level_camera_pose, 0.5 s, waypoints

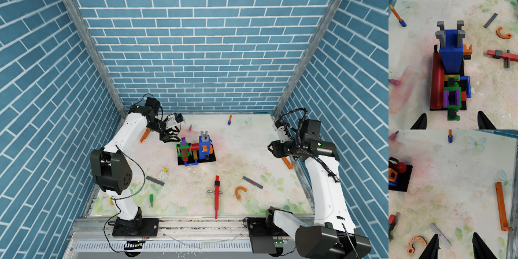R 354 601 399, -14 79 59, 97 0 24, 37. L -86 625 486, 70 71 9, 13 0 -99, 55. Camera 861, 0 77 64, 100 1 0
R589650350486579559597500524037 L479656372570571509513500401055

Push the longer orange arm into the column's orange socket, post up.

R600656358495590544597494523042 L470655372563575520532498405056
